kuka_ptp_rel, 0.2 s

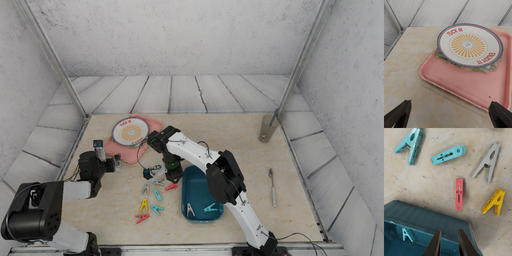R joints 48 132 120 -86 -3 -58, 272 15 90, -12 -5 -99, 96 27 -13, 23. L joints 3 88 26 34 0 1, 390 326 89, 89 5 -45, 4 -100 -2, 93. Camera -153 -57 875, 67 0 -74, -1 -100 0

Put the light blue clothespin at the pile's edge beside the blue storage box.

R: PTP_REL {A1 -1.95, A2 -12.19, A3 -16.40, A4 3.98, A5 -1.43, A6 -2.28}
R: GRIP(29.5)
L: GRIP(94.1)
